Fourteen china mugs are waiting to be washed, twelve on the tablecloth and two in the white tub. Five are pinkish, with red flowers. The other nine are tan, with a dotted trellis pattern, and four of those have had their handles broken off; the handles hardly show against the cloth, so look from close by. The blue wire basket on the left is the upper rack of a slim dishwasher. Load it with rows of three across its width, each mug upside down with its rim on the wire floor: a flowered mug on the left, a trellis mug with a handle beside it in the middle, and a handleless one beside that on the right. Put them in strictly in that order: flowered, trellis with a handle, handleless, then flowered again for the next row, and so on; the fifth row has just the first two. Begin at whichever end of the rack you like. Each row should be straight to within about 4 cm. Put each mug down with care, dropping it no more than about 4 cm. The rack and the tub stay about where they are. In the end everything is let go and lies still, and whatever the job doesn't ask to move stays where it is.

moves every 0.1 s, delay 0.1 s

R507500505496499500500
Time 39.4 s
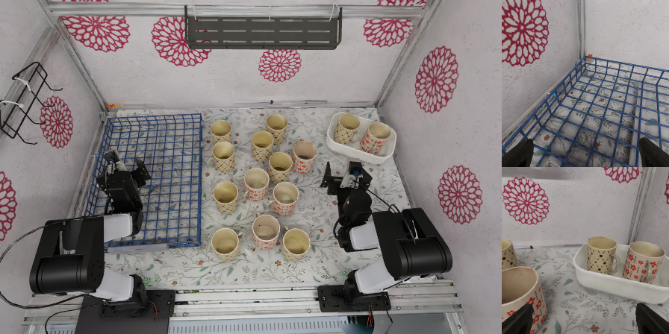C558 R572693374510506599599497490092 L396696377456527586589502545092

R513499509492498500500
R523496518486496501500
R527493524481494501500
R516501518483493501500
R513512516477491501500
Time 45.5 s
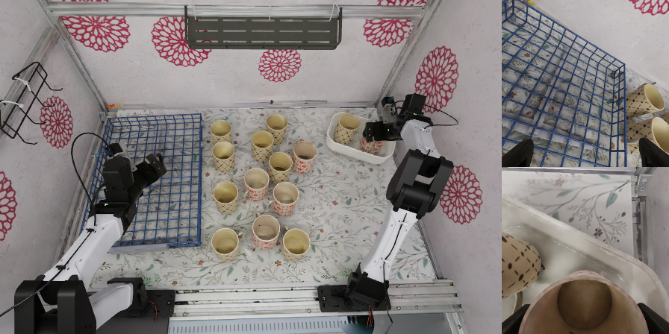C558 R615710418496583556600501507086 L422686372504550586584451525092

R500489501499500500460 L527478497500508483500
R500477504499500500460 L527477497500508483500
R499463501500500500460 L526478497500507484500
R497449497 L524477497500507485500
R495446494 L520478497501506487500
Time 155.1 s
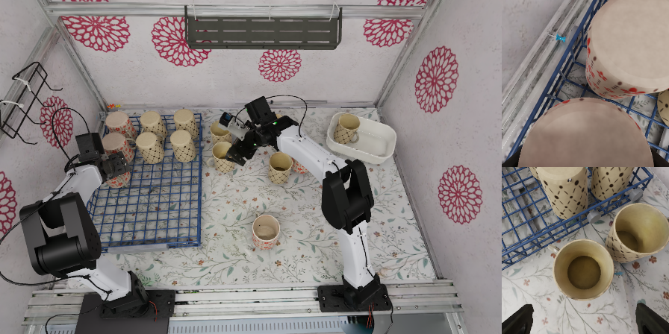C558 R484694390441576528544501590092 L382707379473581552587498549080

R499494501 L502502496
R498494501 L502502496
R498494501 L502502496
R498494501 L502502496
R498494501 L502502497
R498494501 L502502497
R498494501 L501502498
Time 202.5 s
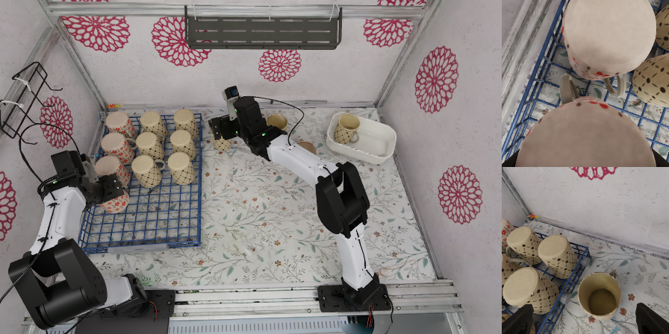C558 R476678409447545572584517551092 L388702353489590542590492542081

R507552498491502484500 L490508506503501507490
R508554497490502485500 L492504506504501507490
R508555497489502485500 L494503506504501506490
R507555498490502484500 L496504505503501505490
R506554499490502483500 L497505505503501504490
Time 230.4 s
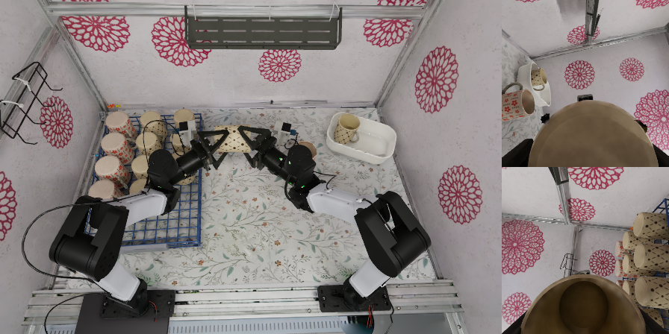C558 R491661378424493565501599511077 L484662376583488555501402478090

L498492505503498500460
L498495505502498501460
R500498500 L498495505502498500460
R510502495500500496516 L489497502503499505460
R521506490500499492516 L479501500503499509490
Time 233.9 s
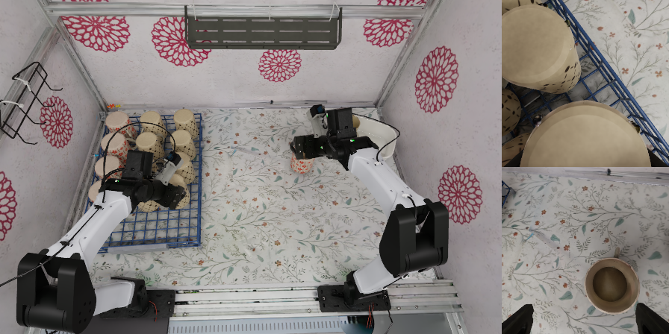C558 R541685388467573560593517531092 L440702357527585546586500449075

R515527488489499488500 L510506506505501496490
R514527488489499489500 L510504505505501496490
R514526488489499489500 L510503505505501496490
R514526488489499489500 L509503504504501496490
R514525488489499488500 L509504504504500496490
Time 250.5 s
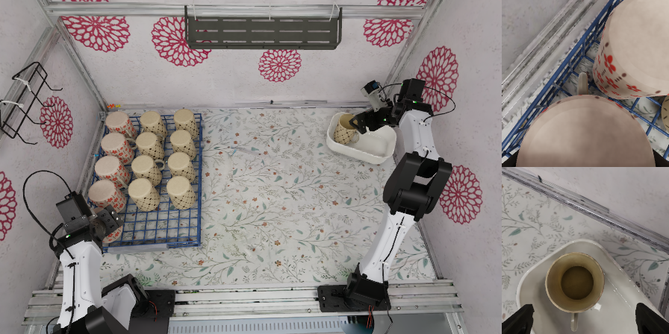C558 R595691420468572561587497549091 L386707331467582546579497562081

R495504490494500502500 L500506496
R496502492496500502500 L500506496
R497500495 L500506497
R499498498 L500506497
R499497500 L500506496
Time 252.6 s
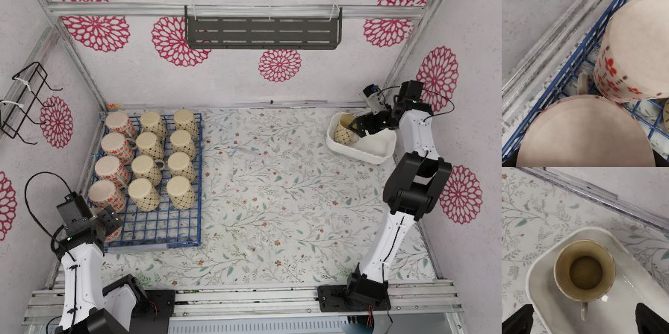C558 R594693417467575557587502549091 L386708332466581548579497561081

L502505495
L502505495
R499508503502500500500 L503505496498500499514
R499517507503500499500 L503505495497500499511
R497531509 L502505495497500499510
R495540509499500500500
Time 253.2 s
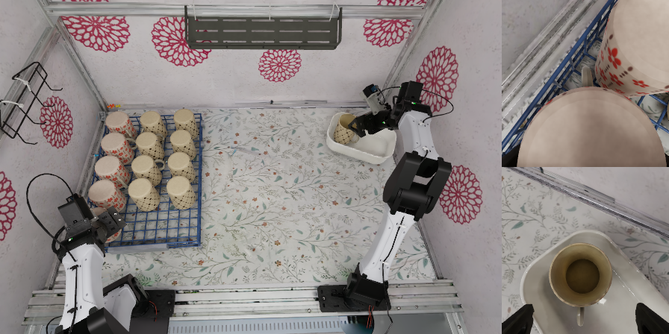C558 R595695419468574559588500548091 L386710330466582546579498561090

R490542515 L500488502
R485546520496500501500 L500480503
R480548522494500501500 L501467501
R481543523493500501500 L502456500504500501500
R489529516495501500500 L510454498504501499500
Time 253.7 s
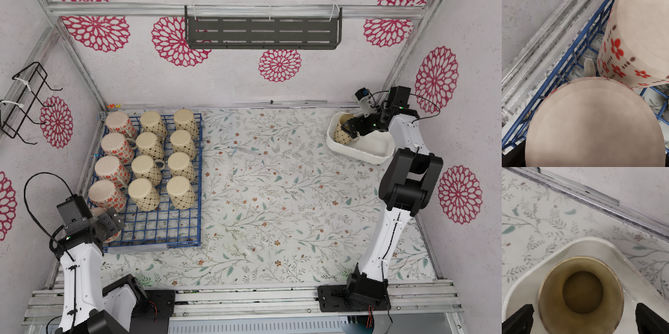C558 R590703425466573559587500549091 L387706329467583544579499562090

R496519509496501499500 L518459496503502495500
R500518501495502499500 L526472500502503490500
R501521499495501499500 L531481505503504486500
R501525497494501499500 L534486510504505483500
R500525497494501499500 L534485513505504482500
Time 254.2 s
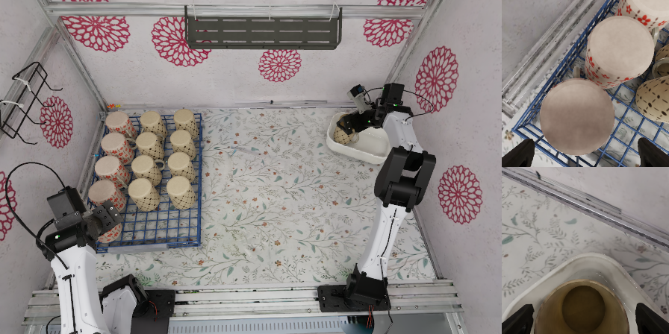C558 R588703429466572561587500549091 L392694328472583547580493560090

R500526497494501499500 L534482516507504482500
R500524497494501499500 L535481518507504481500
R499520497495501500460 L535481518507504481500
R498512497497500500460 L535480518507505481500
R497492502499500500460 L535480518508505481500
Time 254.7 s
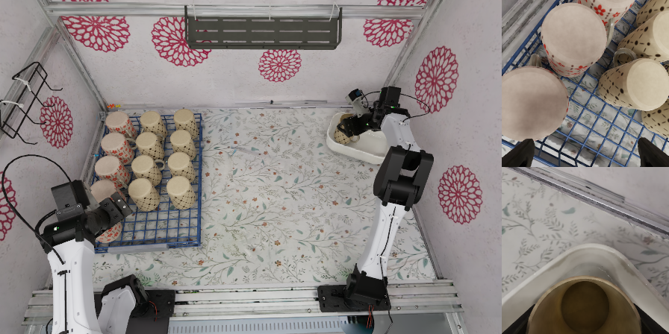C558 R589708428467575558587501548077 L402691333490585551579475556090

R495479504499500500460 L535479517508505481500
R495465501499500500460 L534479516508504482500
R495451496 L533478516507504483500
R496445495503499501490 L528480515507504485500
R496437492506499501490 L526480515507504486500
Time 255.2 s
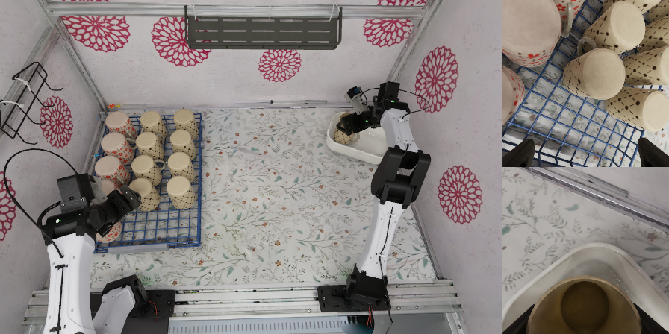C558 R588706427468579553588504548077 L413688337508583555575459551090

R494432489507499501490 L526480515507504486500
R493430486507500502490 L525479516508504487500
R495429491510500501490 L519479514508503490500
R496428498513499500490 L513481512507502493500
R491422494515499502490 L514481513507503492500
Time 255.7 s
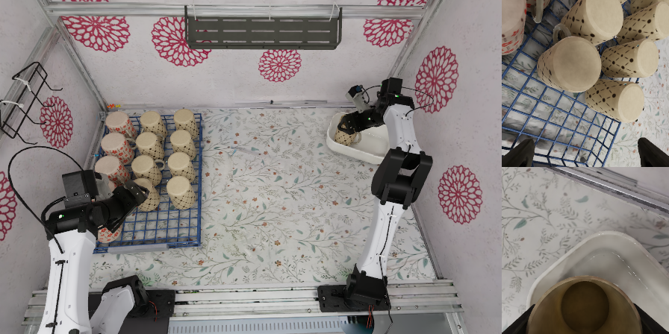C558 R587701422466582547588510547077 L419686339520581556570449549090

R491429496514499502490 L513481512507503494500
R484424488513500505490 L517480514508504492500
R478422482512500508490 L520478515508504491500
R479432484511499507490 L518479514508504492500
R482439489511498507490 L514481512507503493500
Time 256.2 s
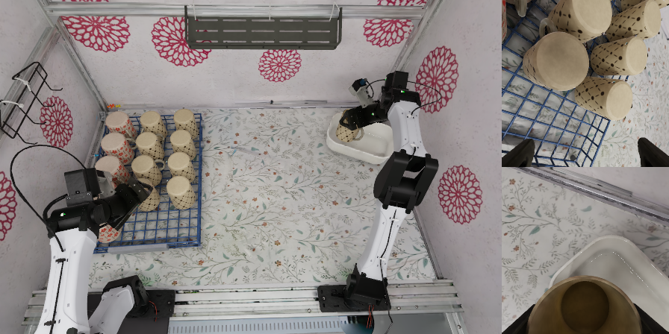C558 R585691419466580549589510545077 L422685341525578557568444547090

R477441488511498510490 L515480512508503492500
R469442481510499513490 L519479514508504490500
R461437474509499516490 L523477515508505488500
R467434482512499513490 L519479513507504490500
R475435493515498510490 L515481511507503493500
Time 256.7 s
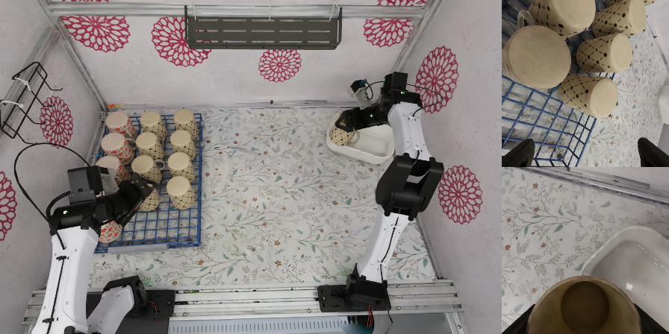C558 R578686411460579547589520541077 L426683343532575558564438545090

R472443493514499514490 L518478513508504491500
R463452488512500519490 L524476515509505489500
R460455486510500520490 L524477515509505488500
R453449487512500522490 L526476515509505487500
R451442490515500524490 L527476516508505486500
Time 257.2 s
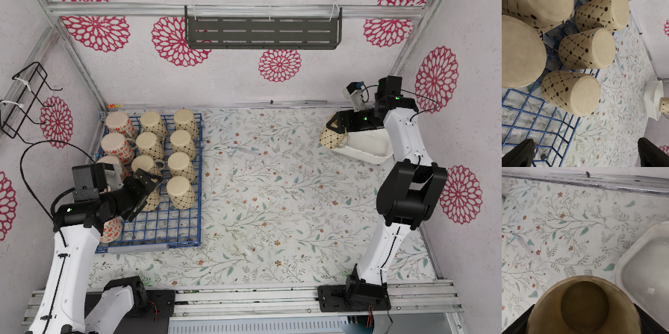C558 R568684406452574547587533537077 L431680346539570560559431541090

R457442491515501522490 L526479514507505487500
R455441491515501524490 L526480514507505486500
R454441492515501525490 L527479514508505485500
R459445492514500523490 L525481512507505486500
R456443490514500524490 L527481512507506485500
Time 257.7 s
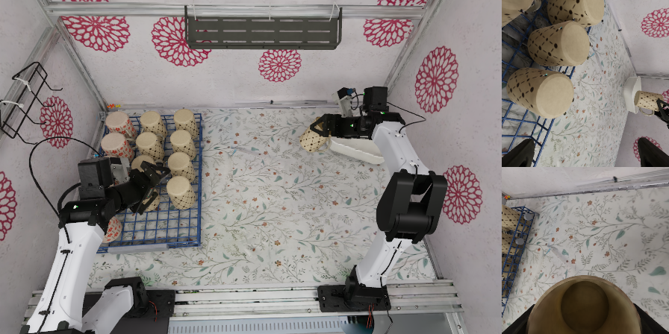C558 R553682400440563550580552530077 L438676350549561562551422536090

R455441490515500525490 L528480512507506485500
R460442489515500523490 L526481511507506486500
R457440489515499525490 L527480511507506486500
R456438490516500526490 L527479512507506485500
R461439490516500524490 L526480510507506486500
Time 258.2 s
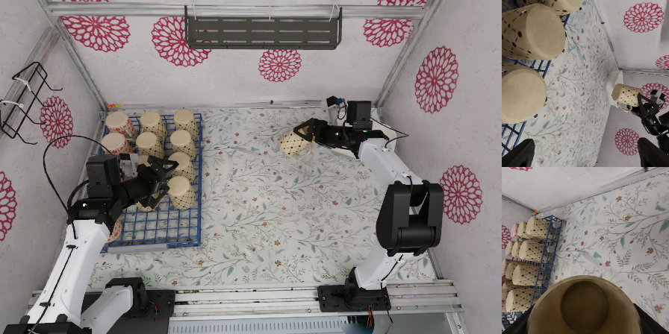C558 R538681395432551552569569523077 L445674354559552563541415532090

R459438488516500525490 L527479510507506486500
R459435488516501526490 L527477510507506485500
R464435489517501524490 L526478510507506486500
R463435489517502524490 L526478510507506486500
R464434490517504526490 L527477510508506485500
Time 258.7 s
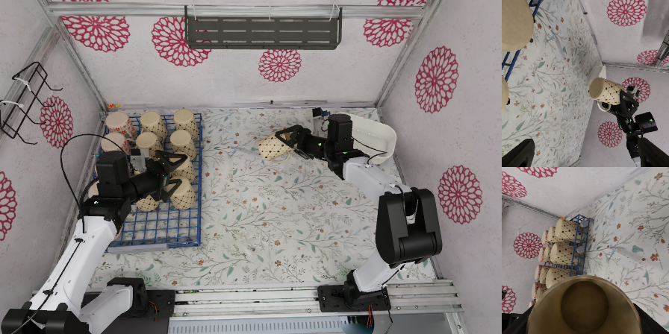C558 R522680389424536553552584518077 L453671358567541562530409529090

R470435491518504524490 L525477508508506487500
R468433490518504525490 L526476508508506486500
R468430490518506527490 L526474508509506485500
R472431491518506525490 L525476507508506487500
R473435490517505525490 L524477506508506487500
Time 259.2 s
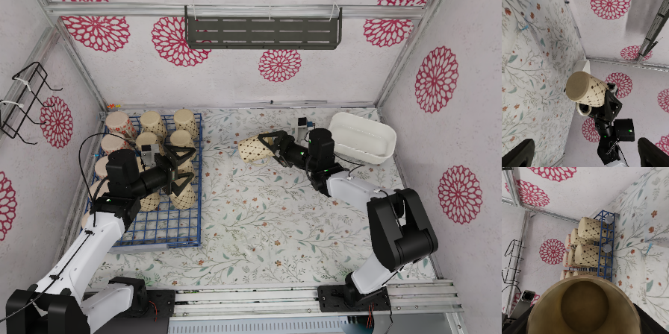C558 R507678384420521557535593514077 L460669362573530562518405525090

R478438493516506524490 L522475506508506488500
R482442495516506524490 L520477505508506488500
R485448495514506522490 L518479503507506490500
R492452497514505518490 L515481500507505492500
R496451497514505517490 L514482499506505493500
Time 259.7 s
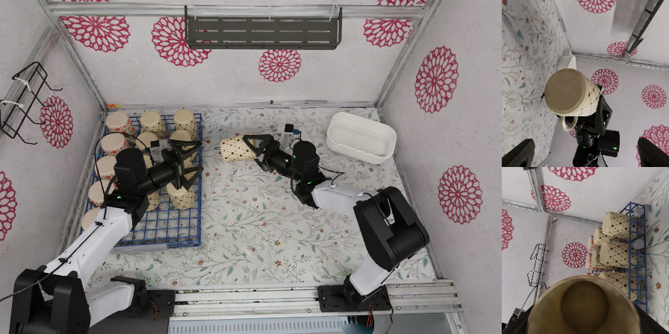C558 R495674380420508560519597513077 L465666365577520561508403521090

R498449497515504516490 L513484498506505494500
R497450496515504515490 L512486499505505494500
R496452495514503515490 L511487498505505495500
R496454494514502514490 L511487498505505495500
R497454494513502514490 L512488497505505495500
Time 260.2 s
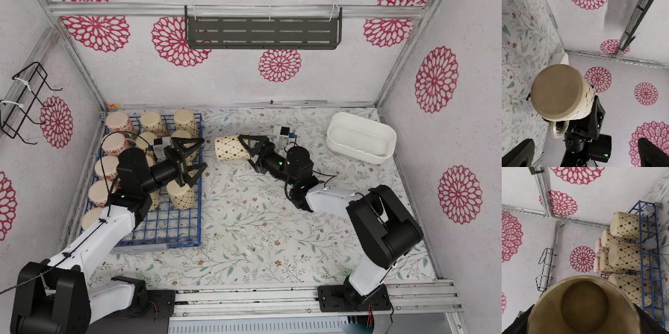C558 R491673379422502563513598513077 L467664366578515561504402519090

R499455495513503514490 L512489497505505496500
R502454496514503513490 L510490496504504496500
R504455496514502512490 L508489496504504497500
R506455497514502511490 L507490496504504498500
R506455497514502511490 L507490496504504498500
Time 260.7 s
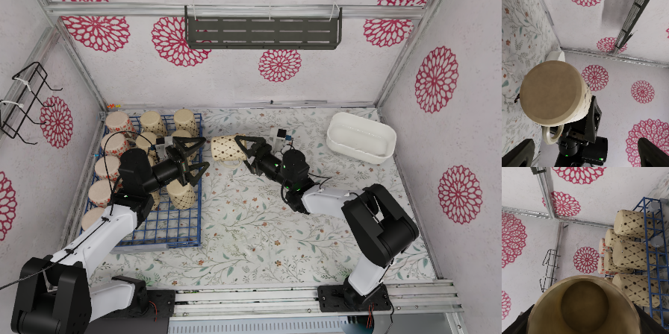C558 R489672378423500564509599512077 L469663366579512560501402518090

R505455497514501510490 L507490496504504498500
R505456496514501510490 L506491497504503498500
R505458496513501510490 L504493498503503499500
R505461496512501509490 L502496499
R504466496511500507490
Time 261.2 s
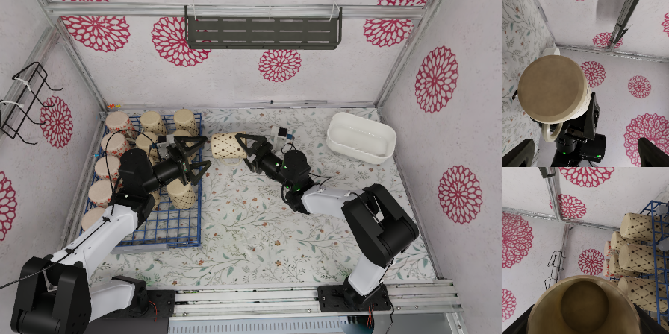C558 R490669379424495564506599516077 L470661365581509558500401515090

R503471496509500506490
R503477496507500504490
R502483497505500503490
R501492499
hold
